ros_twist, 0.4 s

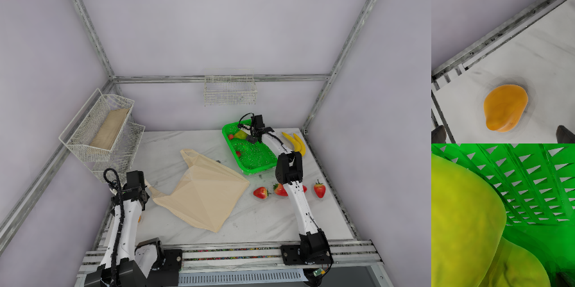R 682 -196 46, 71 -6 -70, 61 -44 66, 81. L 181 436 123, 18 56 -81, 83 -52 -18, 92. Camera -123 75 860, 66 -2 -75, -3 -100 0

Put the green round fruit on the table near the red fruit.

right_twist: {linear: {x: -0.001, y: -0.001, z: 0.001}, angular: {x: 0.01, y: 0.00, z: 0.00}}
right_gripper: {position: 0.076}
left_twist: {linear: {x: 0.000, y: 0.000, z: 0.000}, angular: {x: 0.00, y: 0.00, z: 0.00}}
left_gripper: {position: 0.092}
